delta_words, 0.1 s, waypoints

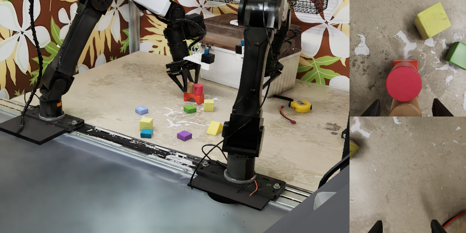R 244 511 1394, -20 94 27, 80 1 60, 53. L 47 541 1490, 27 94 -20, -58 -1 -82, 54. Camera 592, 0 40 92, 100 0 0

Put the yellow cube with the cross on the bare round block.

R left 4 ccw 1 open 1 L up 40 cw 1 open 1
